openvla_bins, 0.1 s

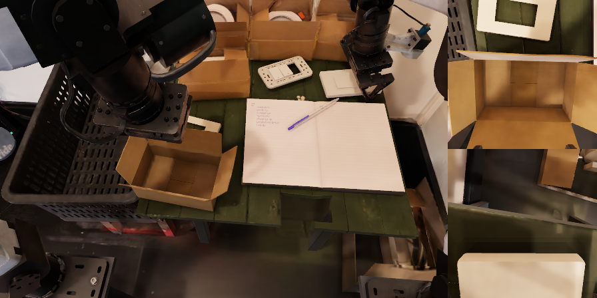R 305 -155 696, 24 51 83, 8 84 -54, 95. L -91 -26 456, 7 32 95, 98 14 -12, 57. Camera 550, -4 -52 -85

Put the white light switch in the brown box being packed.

128 128 128 128 128 128 255 127 127 128 128 128 128 152
